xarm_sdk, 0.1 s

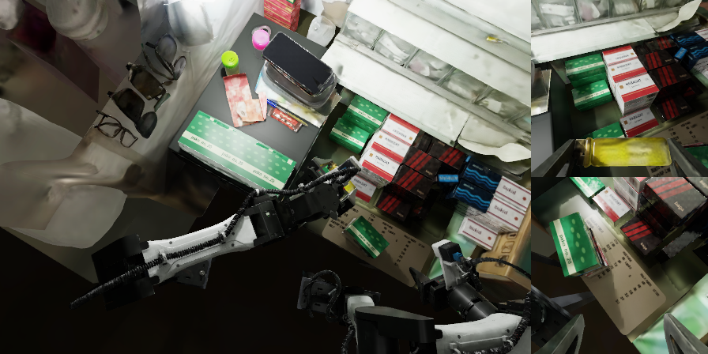R 131 -379 158, 49 34 -80, 54 -84 -3, 71. L 282 -146 201, 64 -56 -53, -65 -76 1, 81. Camera 105 -11 951, 19 4 -98, 20 -98 0
right.set_servo_cartesian([130.6, -379.1, 158.1, -177.9, -36.8, 31.4])
right.set_gripper_position(642)
left.set_servo_cartesian([282.4, -145.5, 200.6, 178.9, -58.3, -39.5])
left.set_gripper_position(734)

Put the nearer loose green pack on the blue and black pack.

right.set_servo_cartesian([118.5, -411.0, 166.7, -178.9, -33.6, 28.4])
right.set_gripper_position(645)
left.set_servo_cartesian([258.0, -156.5, 206.7, 177.9, -59.2, -38.7])
left.set_gripper_position(713)
